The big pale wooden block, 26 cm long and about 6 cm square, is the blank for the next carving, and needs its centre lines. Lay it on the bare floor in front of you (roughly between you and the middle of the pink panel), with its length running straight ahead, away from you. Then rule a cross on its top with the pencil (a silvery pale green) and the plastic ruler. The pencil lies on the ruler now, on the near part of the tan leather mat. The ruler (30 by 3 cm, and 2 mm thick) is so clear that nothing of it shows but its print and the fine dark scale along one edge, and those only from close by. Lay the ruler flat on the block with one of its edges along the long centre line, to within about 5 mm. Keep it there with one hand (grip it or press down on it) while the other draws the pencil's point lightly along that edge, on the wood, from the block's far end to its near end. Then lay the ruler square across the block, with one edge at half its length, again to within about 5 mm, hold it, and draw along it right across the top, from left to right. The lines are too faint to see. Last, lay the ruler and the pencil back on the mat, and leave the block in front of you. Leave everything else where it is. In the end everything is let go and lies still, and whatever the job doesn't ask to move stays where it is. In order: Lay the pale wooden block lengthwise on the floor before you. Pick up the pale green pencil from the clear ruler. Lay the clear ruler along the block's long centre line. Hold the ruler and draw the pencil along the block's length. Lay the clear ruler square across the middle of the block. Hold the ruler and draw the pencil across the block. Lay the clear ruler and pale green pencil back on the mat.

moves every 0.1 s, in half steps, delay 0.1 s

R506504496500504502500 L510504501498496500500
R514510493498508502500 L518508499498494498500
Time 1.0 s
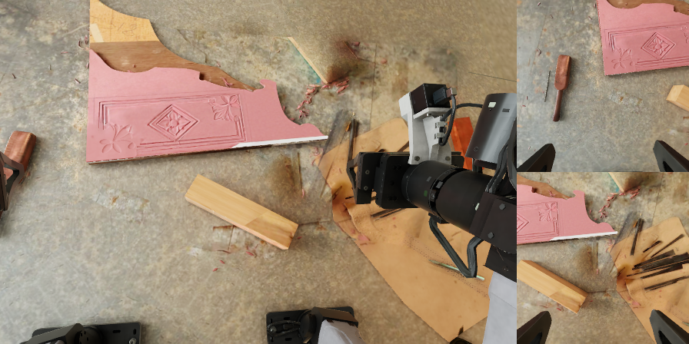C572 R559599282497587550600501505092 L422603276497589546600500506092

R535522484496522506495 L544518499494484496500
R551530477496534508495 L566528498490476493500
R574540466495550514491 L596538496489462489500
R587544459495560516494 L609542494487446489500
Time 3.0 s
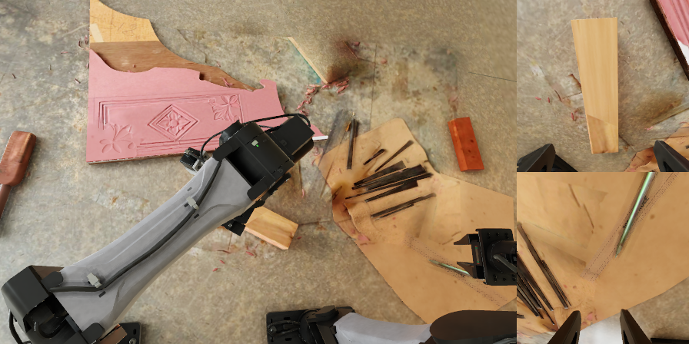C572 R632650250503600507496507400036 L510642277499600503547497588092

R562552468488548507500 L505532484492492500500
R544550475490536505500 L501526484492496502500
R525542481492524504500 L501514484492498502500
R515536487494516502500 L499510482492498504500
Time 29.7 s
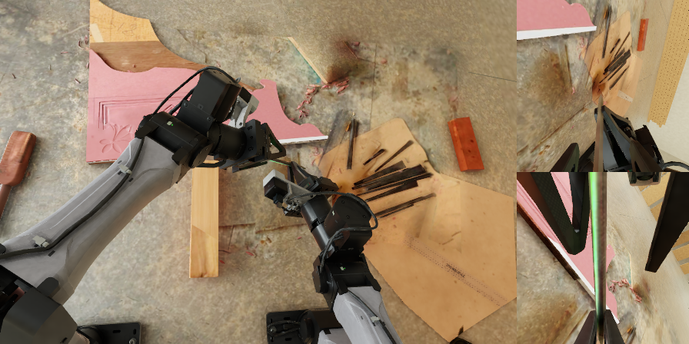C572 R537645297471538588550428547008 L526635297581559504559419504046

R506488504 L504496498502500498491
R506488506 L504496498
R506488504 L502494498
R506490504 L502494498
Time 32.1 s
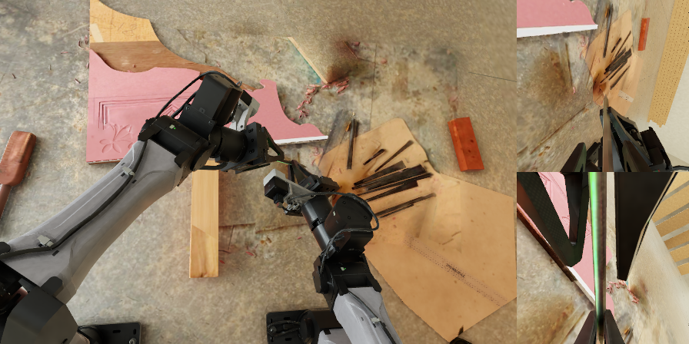C572 R537643297471536589550426546008 L527636296581559504558419504035

L500492500
L500492500
L500492500
L500492498500500498465
L500492500500500498465
L500494500500500500486
L496496500500498502494
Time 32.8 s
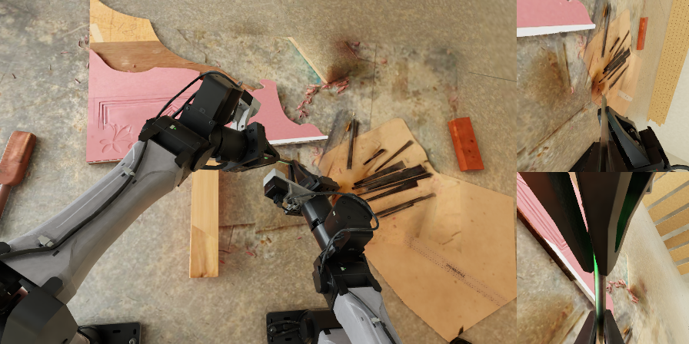C572 R537643297472536589549426546008 L527636296582558504558418504007

L496496500500498500494
L496496500500498502494
L496496500
L496496500
L496496500
L496496500
L496496500
L496496500
L496496500
L496496498
L496496498
L496498498
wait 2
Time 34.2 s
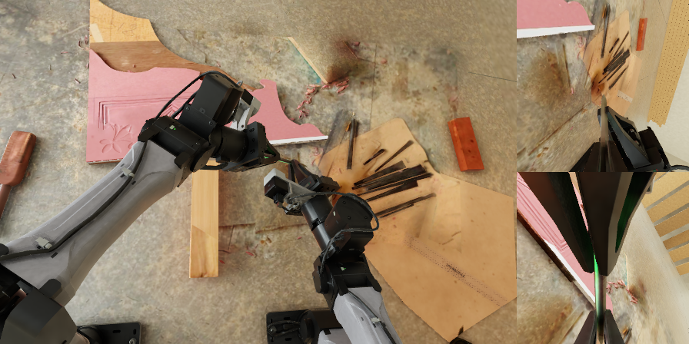C572 R537643297472536589550426545008 L527635296581558504558419503007

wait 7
R502502500498500500540
R502502500498500500540
R500502500498500500530
R500506498498500500505 L504494502
R500508498 L506492502504504494494
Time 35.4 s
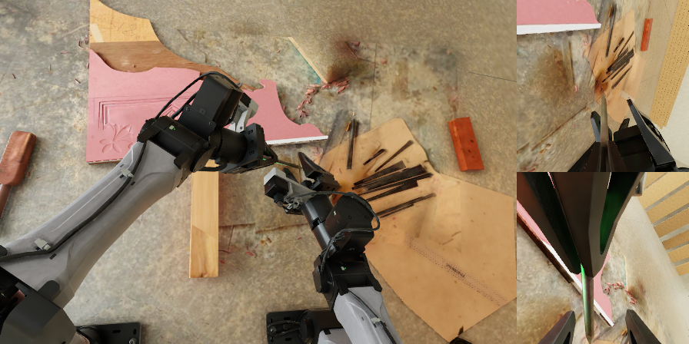C572 R537642297471535589550426545049 L526637296580560504560420506007

R500508496 L506492502504504494494
R498508496 L508492502504504494494
R498508496 L508492502504504494494
R500506492 L508492500504504494494
R503504486 L508492502504504494494
R508500474 L508492502504504494494
R512502461494500502500 L506492502504504494494
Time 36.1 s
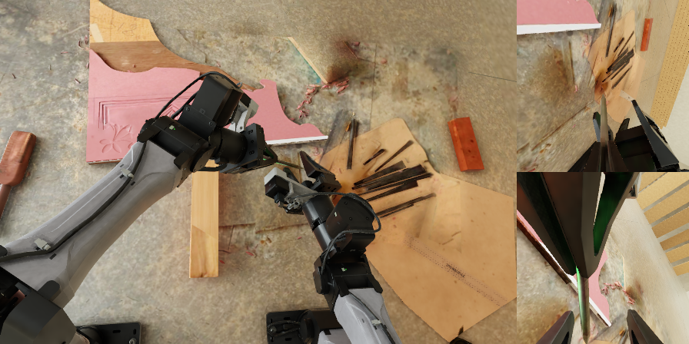C572 R537640297472533590550425543050 L526637296580560504560420506007

R531516450486508507500 L508492502504504494494
R541532442477514515500 L508492502504504494494
R557554447466526526500 L500492502504504496494
R567570452460534538500 L494490504504504496494
